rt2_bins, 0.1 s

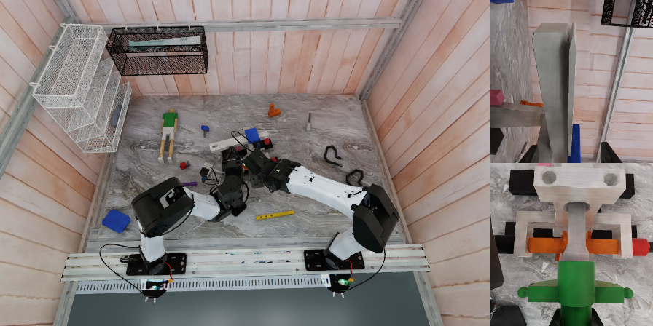R 278 -64 129, 53 11 -84, 25 -97 4, 20. L 349 36 160, 100 3 0, 0 7 100, 46. Camera -148 -5 966, 49 0 -87, -2 -100 -1

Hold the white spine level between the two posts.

0 128 128 128 128 128 128 255 126 128 128 128 128 128 128
